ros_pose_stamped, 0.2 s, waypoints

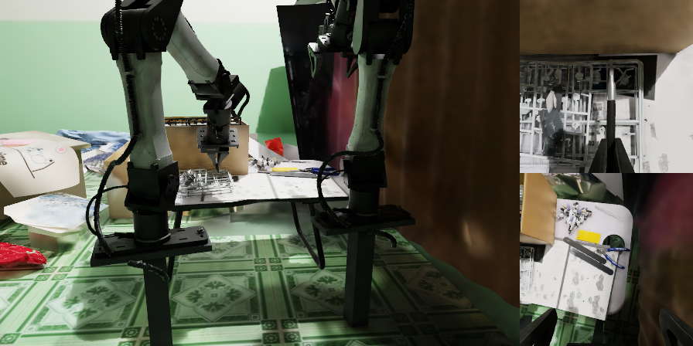R 281 -269 302, 49 1 -87, -1 -100 -1, 94. L 300 45 78, 53 -3 -85, -10 -99 -3, 7. Camera -696 211 315, 93 -27 -26, -28 -96 -1
right_pose: {position: {x: 0.2809, y: -0.2695, z: 0.3023}, orientation: {x: -0.968, y: 0.005, z: -0.251, w: 0.005}}
right_gripper: {position: 0.0940}
left_pose: {position: {x: 0.3003, y: 0.0447, z: 0.0783}, orientation: {x: -0.960, y: 0.053, z: -0.274, w: 0.002}}
left_gripper: {position: 0.0073}

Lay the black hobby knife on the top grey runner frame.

right_pose: {position: {x: 0.2808, y: -0.2694, z: 0.3023}, orientation: {x: -0.968, y: 0.005, z: -0.251, w: 0.005}}
left_pose: {position: {x: 0.3030, y: 0.0819, z: 0.0798}, orientation: {x: -0.963, y: 0.065, z: -0.261, w: -0.011}}
left_gripper: {position: 0.0000}
